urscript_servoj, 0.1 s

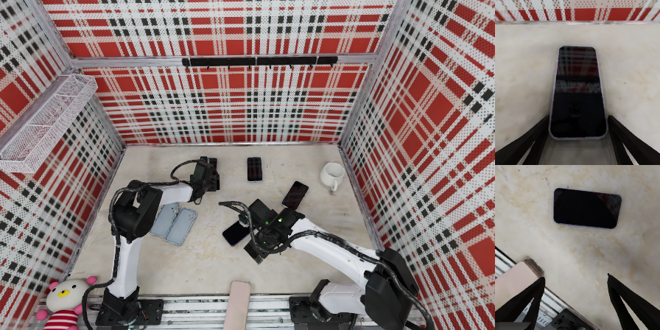R joints 47 73 52 -54 0 1, 177 -117 103, 17 18 -97, 72 -70 0, 87. L joints -26 126 77 4 -18 -18, 517 109 14, 74 -2 -68, -2 -100 1, 80. Camera -119 -69 881, 64 -1 -77, -1 -100 0
servoj([0.8181, 1.2756, 0.9082, -0.9374, 0.0083, 0.0126]) # right
rq_move(26) # right
servoj([-0.4574, 2.2053, 1.3470, 0.0780, -0.3165, -0.3147]) # left
rq_move(43) # left

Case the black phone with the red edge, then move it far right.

servoj([-0.4528, 2.2085, 1.3522, 0.1059, -0.3360, -0.3025]) # left
rq_move(0) # left
